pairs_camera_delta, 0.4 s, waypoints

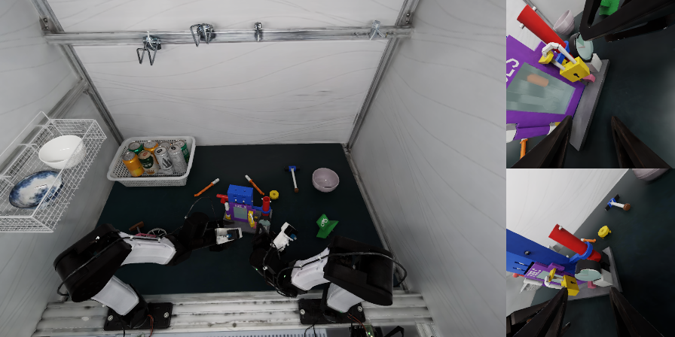R 47 225 854, -9 -55 83, 70 55 44, 56. L -78 236 882, 71 0 70, 16 97 -16, 52. Camera 879, -1 -65 -76

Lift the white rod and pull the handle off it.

R: position x=+40 y=-6 z=-22 rotation rx=-2.7 ry=+19.6 rz=-19.8 grip=-22 | L: position x=-10 y=-8 z=-72 rotation rx=-13.3 ry=+16.3 rz=-2.1 grip=+36
